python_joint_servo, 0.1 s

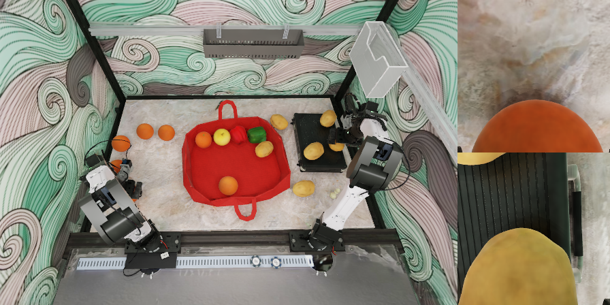R joints -26 110 86 -51 -10 -17, 393 -460 92, 31 5 -95, -10 -99 -9, 88. L joints 38 77 40 -46 7 43, 186 428 43, 17 -2 -99, -8 -100 1, 96. Camera -200 33 949, 54 -1 -84, -1 -100 1
right.servo_j([-0.447, 1.926, 1.506, -0.891, -0.172, -0.301])
right.gripper.move(0.088)
left.servo_j([0.669, 1.340, 0.702, -0.809, 0.123, 0.753])
left.gripper.move(0.096)

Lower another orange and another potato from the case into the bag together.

right.servo_j([-0.432, 1.952, 1.498, -0.853, -0.173, -0.296])
right.gripper.move(0.046)
left.servo_j([0.656, 1.362, 0.667, -0.749, 0.107, 0.723])
left.gripper.move(0.054)
